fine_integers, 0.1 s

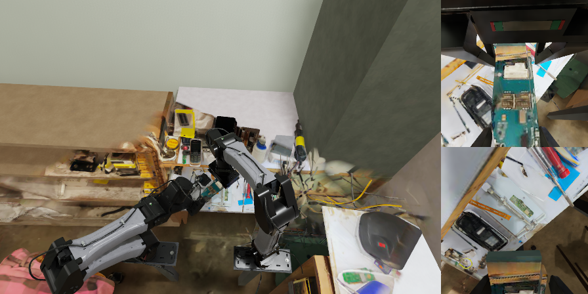R 252 -48 164, 0 0 -100, -72 -69 0, 55. L 189 21 167, 52 -56 -64, -74 -67 -2, 48. Camera -174 -40 1029, 56 1 -83, 6 -100 3
25217,-4827,16354,-28891,12285,50,5521,18939,2055,16701,23620,-10593,11119,4786

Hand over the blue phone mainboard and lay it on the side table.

25307,-4734,15658,-28992,12146,152,3836,18934,2051,16701,23616,-10599,11117,3718
